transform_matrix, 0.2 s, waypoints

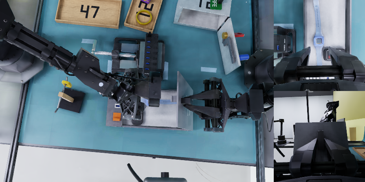R -153 -128 212, -3 94 34, 100 3 -1, 14. L -131 -8 82, 1 -50 -86, -100 -3 0, 42. Camera -250 14 790, 20 1 -98, 8 -100 1
right matrix: 0.015 1.000 -0.026 -0.153 -0.343 0.030 0.939 -0.128 0.939 -0.005 0.343 0.212; gripper: 0.014
left matrix: 0.026 -1.000 0.014 -0.131 -0.864 -0.030 -0.502 -0.008 0.502 0.001 -0.865 0.082; gripper: 0.042

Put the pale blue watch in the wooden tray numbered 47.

right matrix: 0.015 1.000 -0.026 -0.153 -0.344 0.030 0.939 -0.128 0.939 -0.005 0.344 0.212; gripper: 0.008
left matrix: 0.028 -1.000 0.014 -0.129 -0.872 -0.031 -0.489 -0.013 0.489 0.001 -0.872 0.074; gripper: 0.043
